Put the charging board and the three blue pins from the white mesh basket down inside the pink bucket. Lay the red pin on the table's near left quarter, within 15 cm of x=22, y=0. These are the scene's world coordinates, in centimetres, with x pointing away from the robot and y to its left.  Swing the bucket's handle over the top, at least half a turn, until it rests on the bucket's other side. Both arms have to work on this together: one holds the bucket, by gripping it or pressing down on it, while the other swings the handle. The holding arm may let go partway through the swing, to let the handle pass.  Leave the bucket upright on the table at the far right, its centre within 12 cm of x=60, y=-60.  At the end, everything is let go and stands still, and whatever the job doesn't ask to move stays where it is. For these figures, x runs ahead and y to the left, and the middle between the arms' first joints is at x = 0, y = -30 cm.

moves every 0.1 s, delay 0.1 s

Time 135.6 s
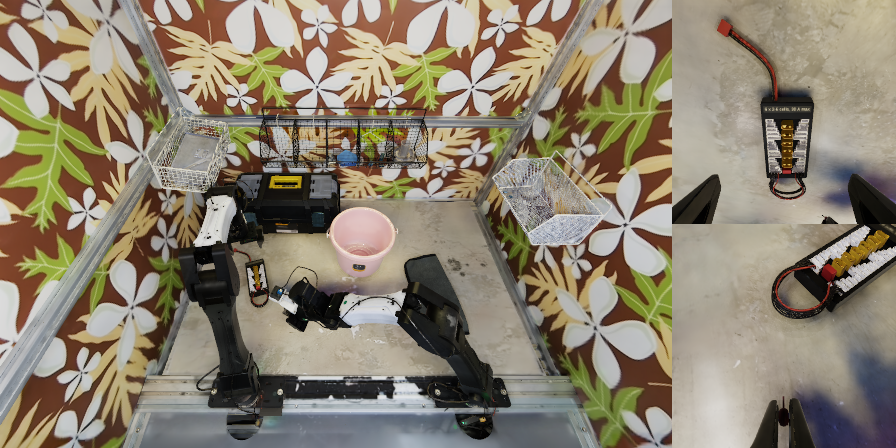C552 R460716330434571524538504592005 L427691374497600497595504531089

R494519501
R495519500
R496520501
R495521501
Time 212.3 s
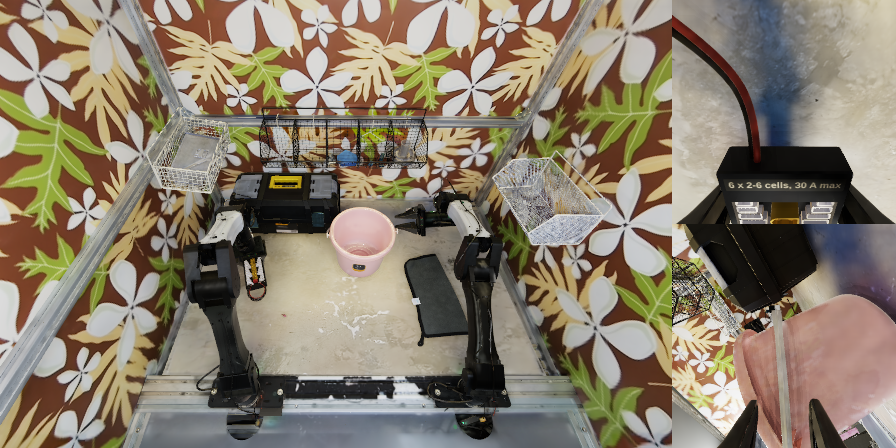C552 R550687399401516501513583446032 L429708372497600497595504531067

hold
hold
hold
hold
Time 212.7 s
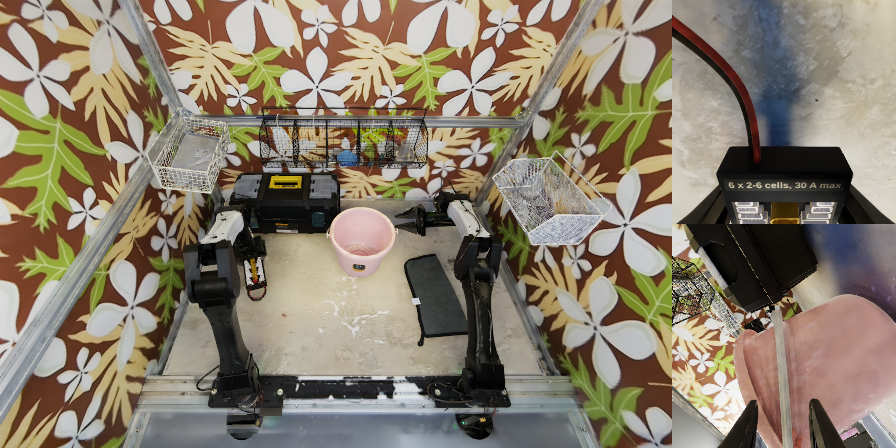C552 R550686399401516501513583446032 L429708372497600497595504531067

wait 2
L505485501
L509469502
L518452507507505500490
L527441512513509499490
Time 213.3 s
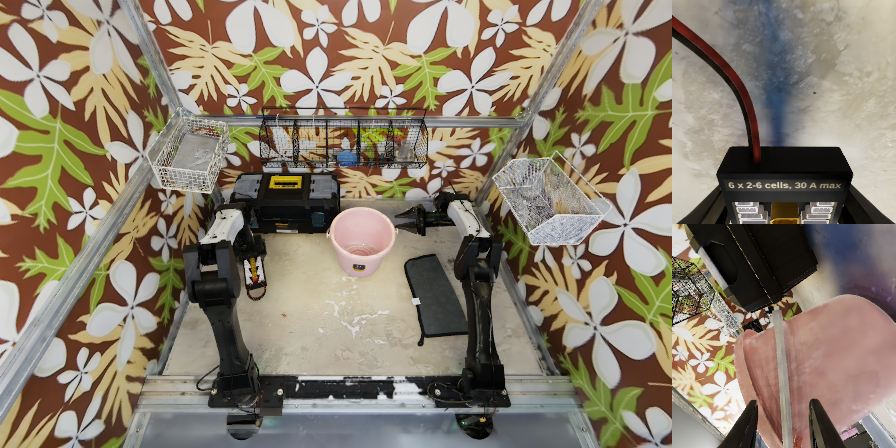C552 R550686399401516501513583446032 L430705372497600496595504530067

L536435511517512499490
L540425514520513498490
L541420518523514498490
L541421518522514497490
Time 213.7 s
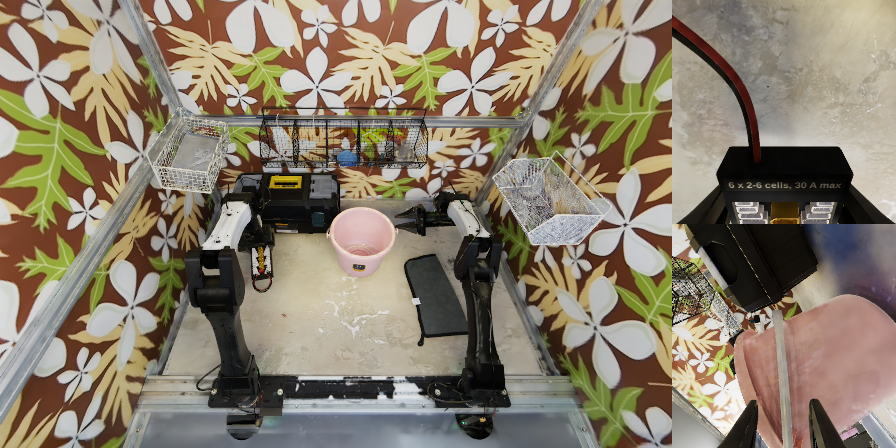C552 R550686399401516501513583446032 L440690375498600508598501519067

L540425515521514497490
L540427514521514497490
L543428513521514497490
L545426513522515497490
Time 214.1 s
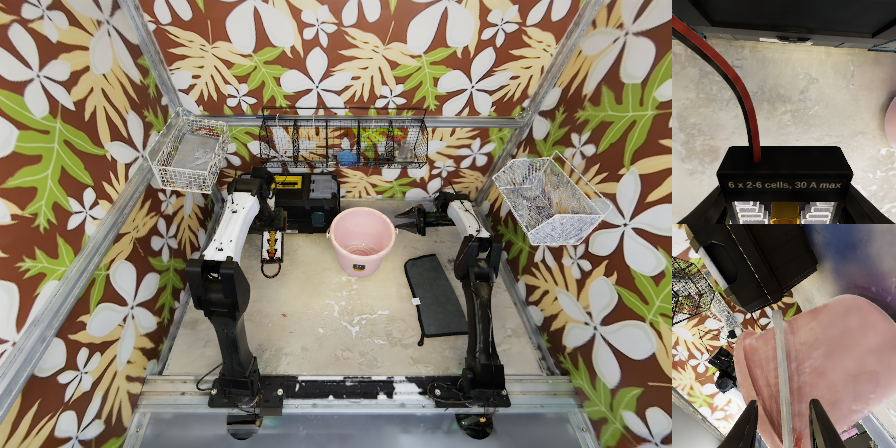C552 R550686399401516501513583446032 L453672380502597525600497505067

L551430513523515497490
L555438512523516497490
L552456510519513498490
L548466511516510498490
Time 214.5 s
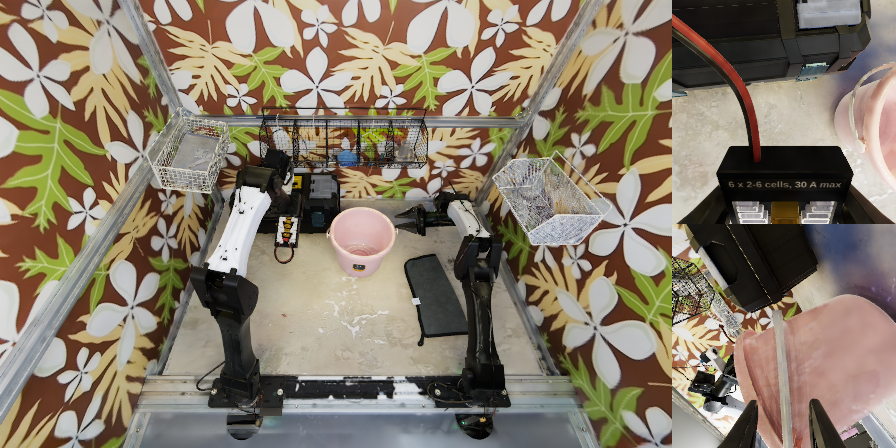C552 R550686399401516501513583446032 L469655382510590542599495487067

L544470515515507498490
L529475517513503498490
L529480516512502498490
L533482514512502498490
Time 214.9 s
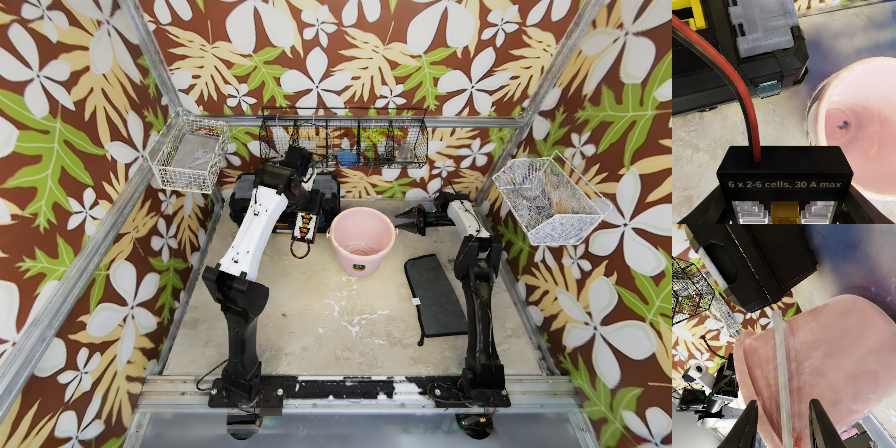C552 R550686399401516501513583446032 L483650383515587547597496476067

L541481515514502497490
L534480513513502496490
L536481514513501496490
L537481517514501495490
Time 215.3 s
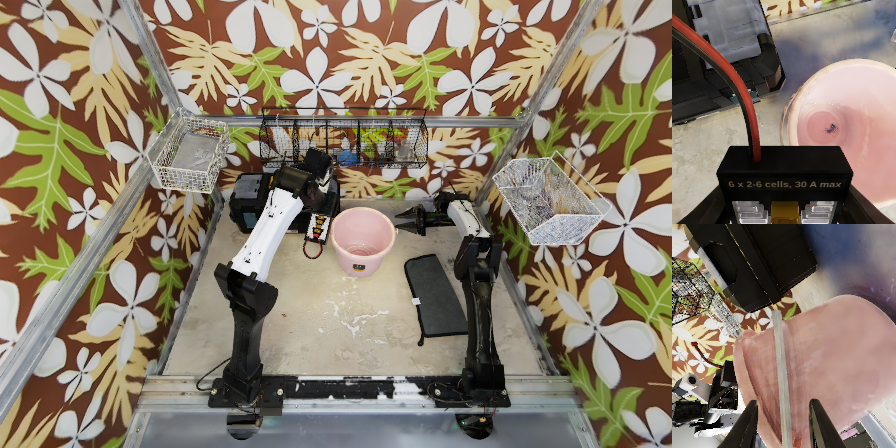C552 R550687399401517501513583446032 L493651382517586548596497471067

L543482519516501495490
L535484516514501495490
L537483516514501495490
L538482517515501494490
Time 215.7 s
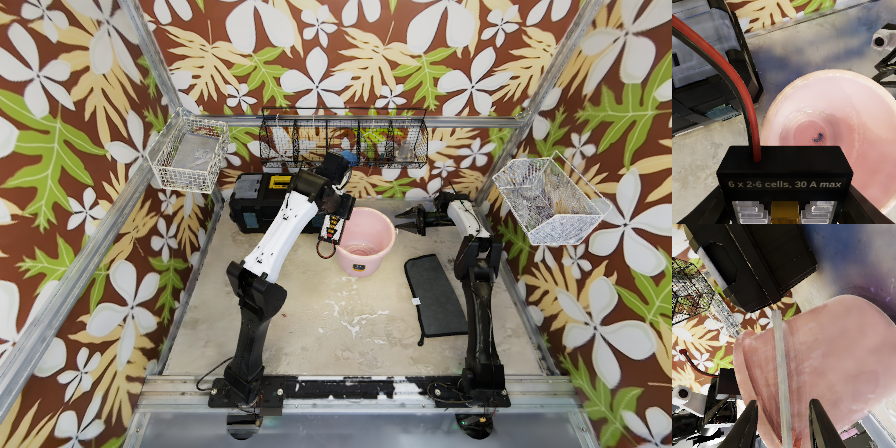C552 R550687399401517501513583446032 L504652383519584551594499466067

L542483519515501494490
L536482516514500494490
L534479515514500494490
L527478515513499494490
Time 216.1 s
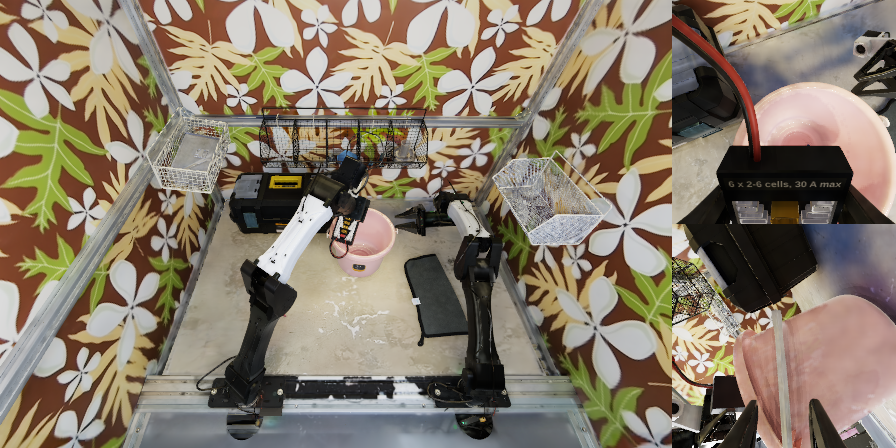C552 R550687399401517501513583446032 L514655384521581554593501463067

L524476516513499493490
L522478514512499494490
L519481511511499494490
L518480511510499494490
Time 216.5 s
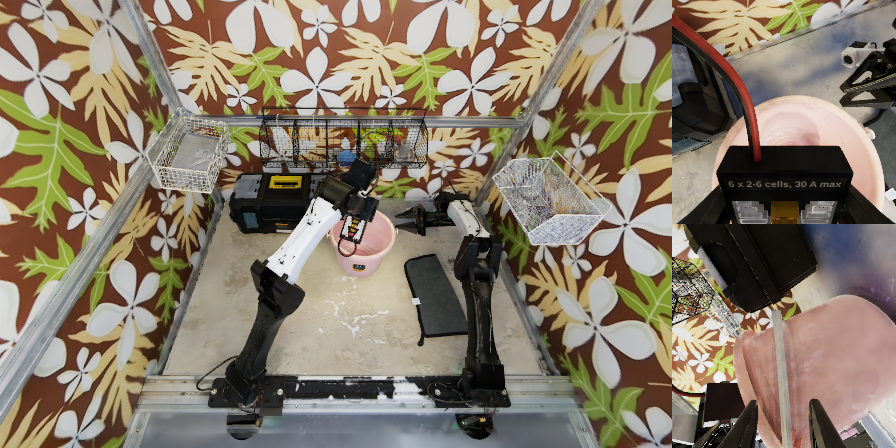C552 R550687399401517501513583446032 L521655386523579558592502462067

L516480510510499494490
L515480511510499494490
L514482509509499495490
L515482510509499495490
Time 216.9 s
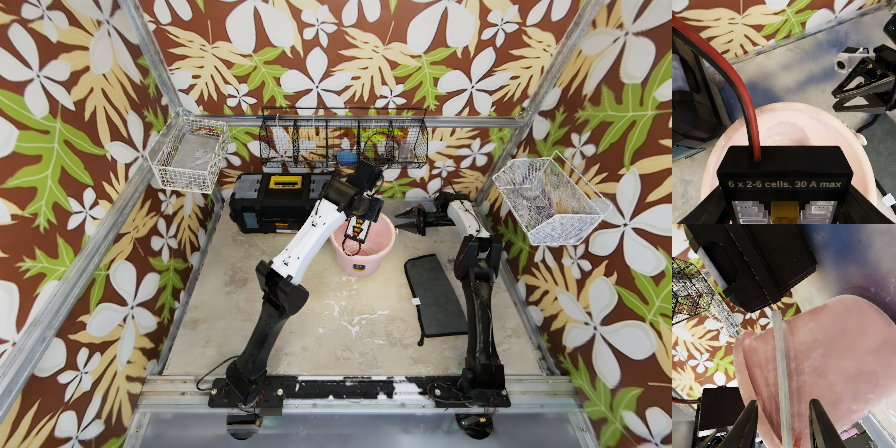C552 R550687399401517501513583446032 L524655386524577559592502461067

L513482510508499495490
L508483507507499495490
L504483506506498496490
L503482505506498496490
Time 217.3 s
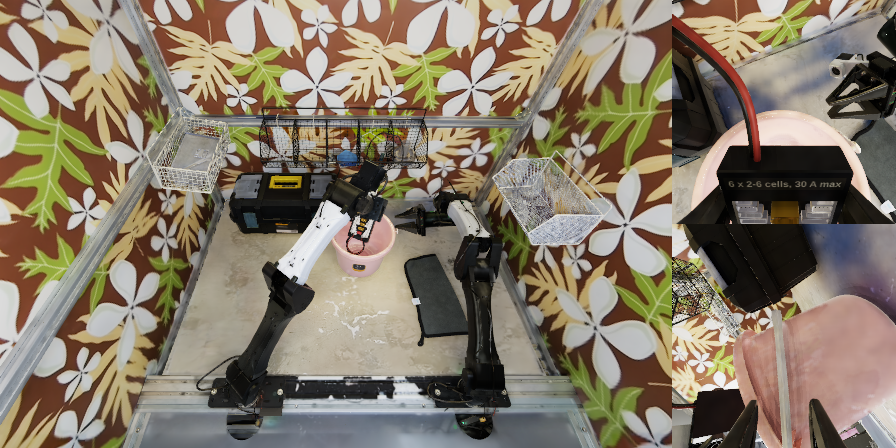C552 R550687399401517501513583446032 L526655387525576560592502460067

L504481506507498495490
L504481507507498495490
L505484506506499496490
L505486506505499496490
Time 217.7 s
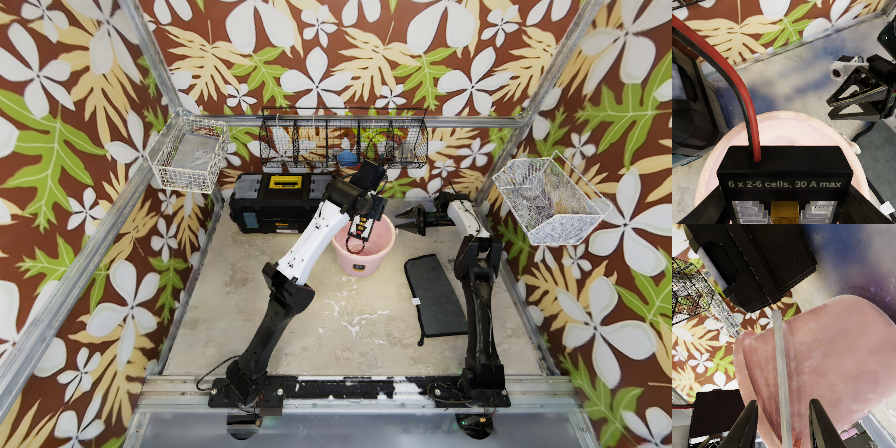C552 R550687399401517501513583446032 L526653387525575561592502461067

L504489505504500497490
L503495503502500498490
L502501502
L501504501
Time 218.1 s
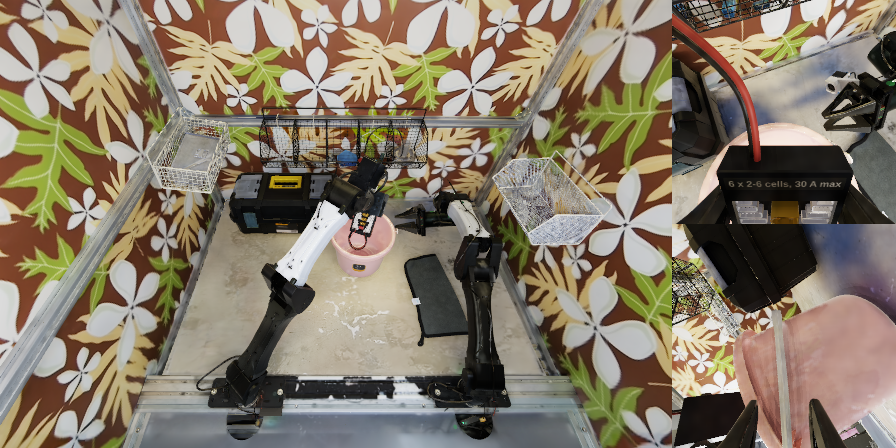C552 R550687399401517501513583446032 L527650388527571565592500461067

L500503501
hold
L500498499
L499498499
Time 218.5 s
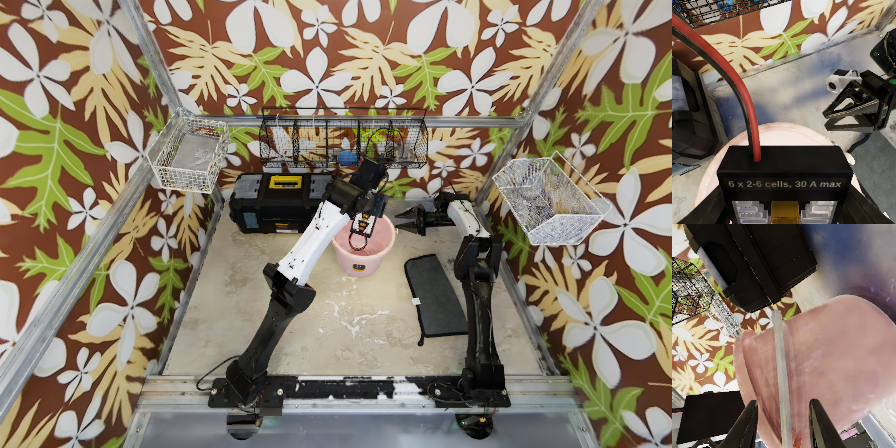C552 R550687399401517501513583446032 L528651389527572565592501461067

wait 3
L499515500496499503490
L499530501493499505490
L499532501493499505490
L498544501491499506490
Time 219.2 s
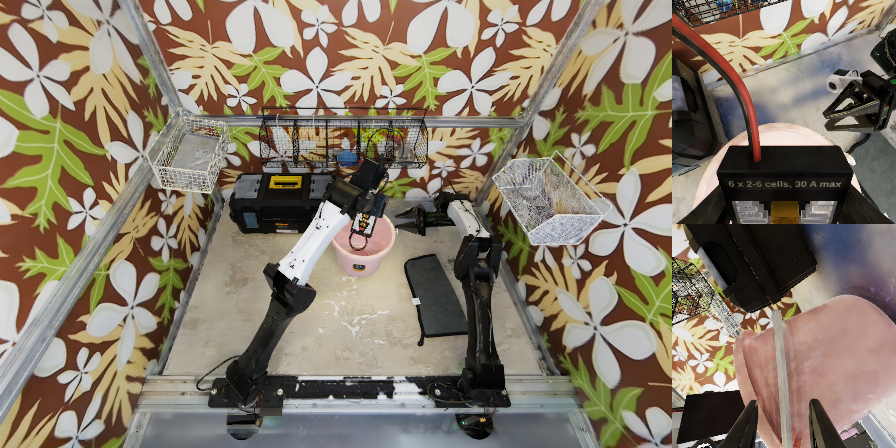C552 R550687399401517501513583446032 L528653389526572564592501462067

L497550500491498506490
L497548500493498505490
L500512502
L500498504506499495490
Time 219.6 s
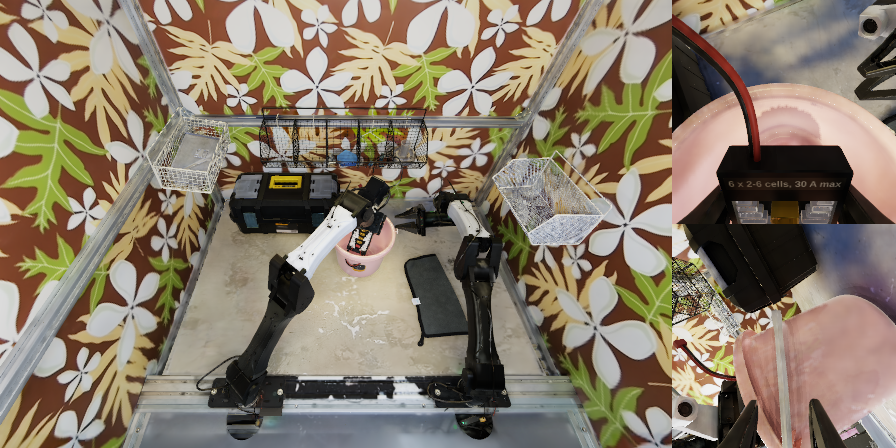C552 R550687399401517501513583446032 L527677388516584551592506462067

L499499504507499494490
L498510502506499495490
L500504504506499495490
L501510505506499495490
